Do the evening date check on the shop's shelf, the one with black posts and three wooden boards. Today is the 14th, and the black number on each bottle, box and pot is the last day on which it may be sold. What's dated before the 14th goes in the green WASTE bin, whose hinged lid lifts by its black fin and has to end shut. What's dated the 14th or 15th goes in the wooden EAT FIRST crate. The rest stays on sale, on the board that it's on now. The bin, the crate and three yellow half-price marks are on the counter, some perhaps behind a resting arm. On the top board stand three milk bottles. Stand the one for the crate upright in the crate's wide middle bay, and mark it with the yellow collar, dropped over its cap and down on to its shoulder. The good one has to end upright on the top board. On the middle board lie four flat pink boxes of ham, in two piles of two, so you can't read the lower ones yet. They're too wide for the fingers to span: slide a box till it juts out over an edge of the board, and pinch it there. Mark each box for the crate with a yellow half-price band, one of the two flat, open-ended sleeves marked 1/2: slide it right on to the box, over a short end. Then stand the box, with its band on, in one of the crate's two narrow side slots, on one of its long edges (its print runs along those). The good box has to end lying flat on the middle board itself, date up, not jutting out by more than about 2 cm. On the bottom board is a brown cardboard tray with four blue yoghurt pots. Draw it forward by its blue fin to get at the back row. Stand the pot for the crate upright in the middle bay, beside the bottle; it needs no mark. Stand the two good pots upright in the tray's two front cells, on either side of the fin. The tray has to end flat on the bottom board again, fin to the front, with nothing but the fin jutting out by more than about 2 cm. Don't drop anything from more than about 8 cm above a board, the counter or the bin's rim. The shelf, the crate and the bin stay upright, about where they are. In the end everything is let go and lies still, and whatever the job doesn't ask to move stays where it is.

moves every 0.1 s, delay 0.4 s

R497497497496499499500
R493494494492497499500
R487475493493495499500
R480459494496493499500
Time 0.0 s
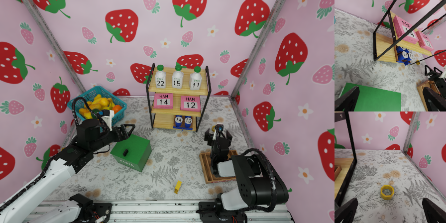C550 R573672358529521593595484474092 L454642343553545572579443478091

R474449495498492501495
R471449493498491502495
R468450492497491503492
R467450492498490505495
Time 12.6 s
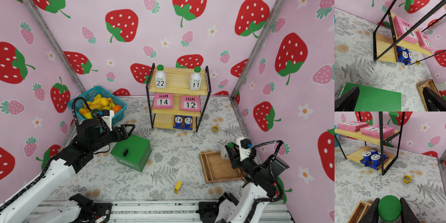C550 R573653326466526590593494537028 L454642343553545572579443478091

R495507497503496505490
R495507497502496505490
R495507496502496505490
R494506496502496505490
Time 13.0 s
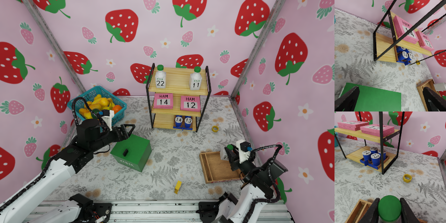C550 R573656325466524591593495536028 L454642343553545572579443478091

R493505497502496504490
R492502498502495504490
R492500498502495504490
R492499498502495504490
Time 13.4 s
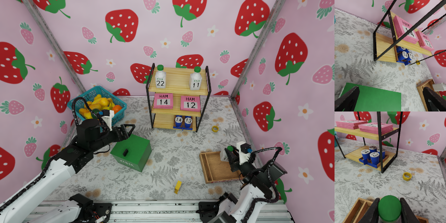C550 R574659324466524591594497535028 L454642343553545572579443478091

R492499498502495504490
R492499498502495504490
R493500498502496504490
R495500498501497503490
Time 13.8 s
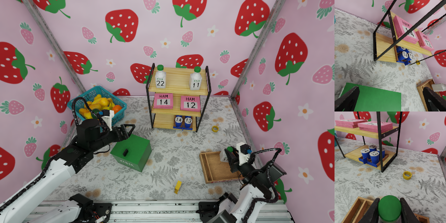C550 R574660324466524591594497535028 L454642343553545572579443478091

R497500499
hold
hold
hold
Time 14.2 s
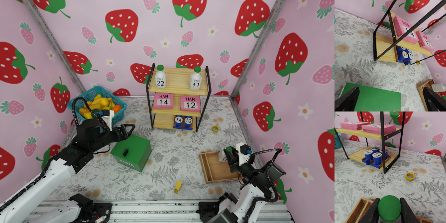C550 R572660324463521590592498538028 L454642343553545572579443478091

hold
R502506503501502498490
R504512505502502496490
R503519505501502497490
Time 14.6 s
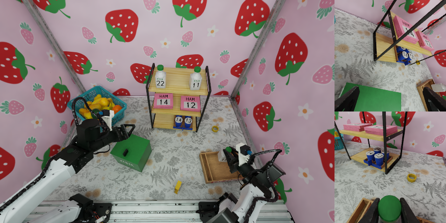C550 R572660324461520590592499540028 L454642343553545572579443478091

R503519505500502497490
R503515505500502497490
R503512504500502497490
R504511503500502497490
R504511503499502498490
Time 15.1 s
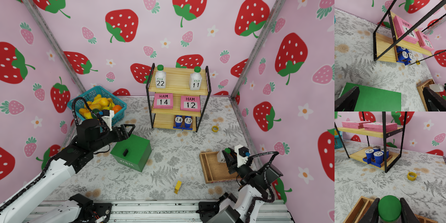C550 R571665324461520590592499540028 L454642343553545572579443478091

R503511502499502498490
R502510502499502498490
R502510502499502498490
R502511502
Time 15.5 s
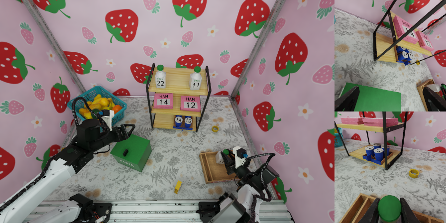C550 R571669324461520590592500540028 L454642343553545572579443478091

R503508502
R503505502499502498490
R503502503499502498490
R503503502499502498490
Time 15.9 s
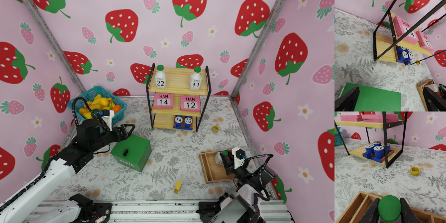C550 R571671324461520590592501540028 L454642343553545572579443478091

R503503502499502498490
R502503502
R502503502
R502503501
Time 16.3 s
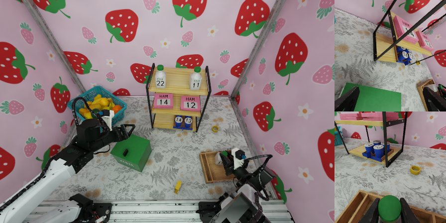C550 R571672324461520590592501540028 L454642343553545572579443478091

R502501501
hold
hold
hold
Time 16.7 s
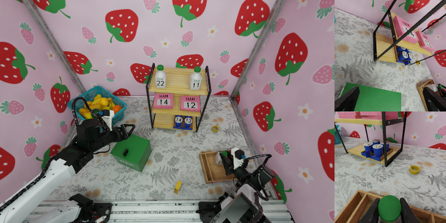C550 R571673324462521590592500539028 L454642343553545572579443478091

hold
hold
R499500500500500500524
R499500500500500500524
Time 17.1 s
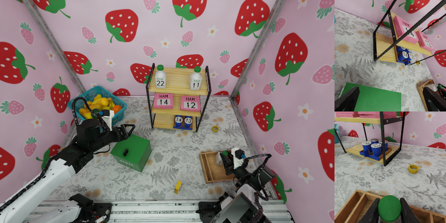C550 R572673325463521590593500538028 L454642343553545572579443478091

R499500500500500500521
hold
R499502499
R499502499
R499502499
R499502499
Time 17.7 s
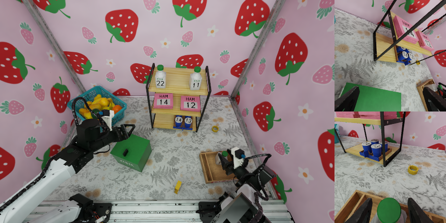C550 R572672325463521590592498538050 L454642343553545572579443478091

R500502499
R493498486497498505500
R486494473496495508500
R486490473497494508500
R490481476500495504500
R492476478501496501500
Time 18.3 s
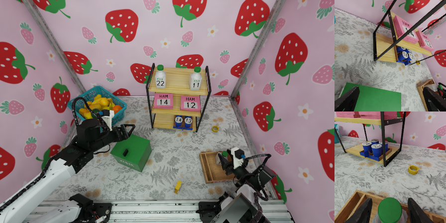C550 R571673324462522590592501539050 L454642343553545572579443478091

R497471482500496496500
R499469486498495492500
R504475500493495489500
R509483513487497488500
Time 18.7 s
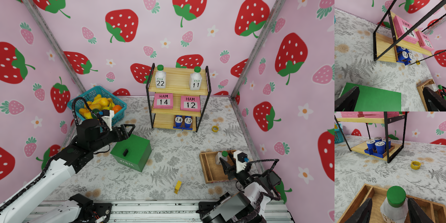C550 R572670317461526589592504539050 L454642343553545572579443478091

R509488527486495488505
R512491537487495489505
R515494539489497490500
R513501542490497491500
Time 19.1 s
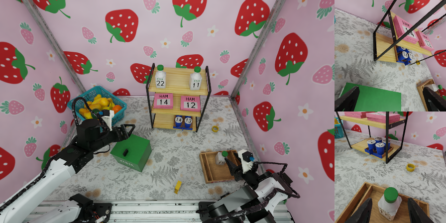C550 R574662317460533586589492544050 L454642343553545572579443478091

R510505544490497492500
R507506547492495492500
R509503536495498493500
R509507535495498493500
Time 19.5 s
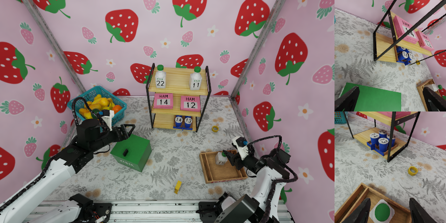C550 R574660326455546577583489555055 L454642343553545572579443478091

R507510536495498493500
R505515543493496493500
R506511534496498494500
R510513533496500494500
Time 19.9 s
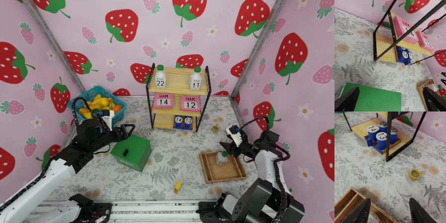C550 R573663338452555568578491562055 L454642343553545572579443478091

R512516534495501495500
R513522541494501495500
R511516531496501496500
R517516526497503496500
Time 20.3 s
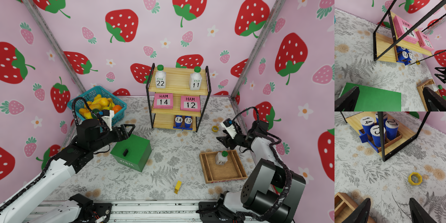C550 R572669349451563560574494567055 L454642343553545572579443478091

R521514523497505496500
R524516526497505496500
R522516523497505496500
R517509516499504497500
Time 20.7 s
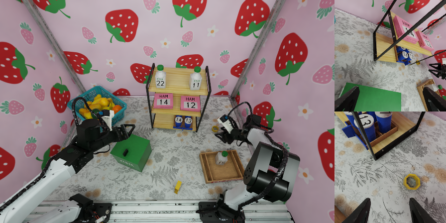C550 R574677357452569554574498568055 L454642343553545572579443478091

R514507514500503497500
R513507513500503498500
R513508514500503498500
R512508512500503498500
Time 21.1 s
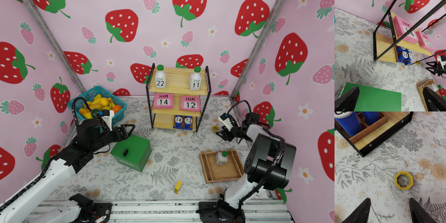C550 R579682363455572553576500565055 L454642343553545572579443478091

R511507512500503498500
R511506512501503498500
R511506513501503498500
R511506512
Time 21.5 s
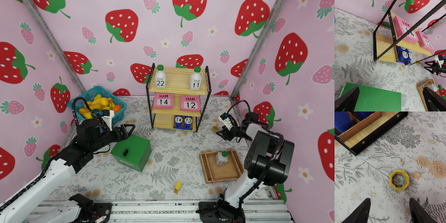C550 R580685364456573552577501564055 L454642343553545572579443478091

R509503511
R508500509
R508498508
R507498508
